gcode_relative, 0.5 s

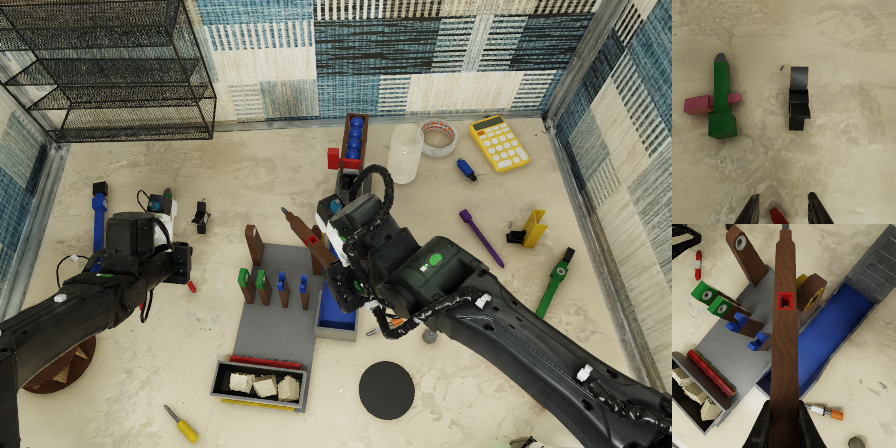R 291 -64 186, 39 35 -85, 50 -86 -12, 18. L 411 237 53, 64 -10 -76, -16 -99 0, 34. Camera 19 -46 827, 49 -2 -87, -5 -100 -1

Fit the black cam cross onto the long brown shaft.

T1 G91 G1 X0.0 Y0.0 Z0.0 A0.0 B0.0 C0.0 S0.0
T2 G91 G1 X14.8 Y-7.8 Z4.5 A-0.2 B-0.6 C-1.0 S34.2
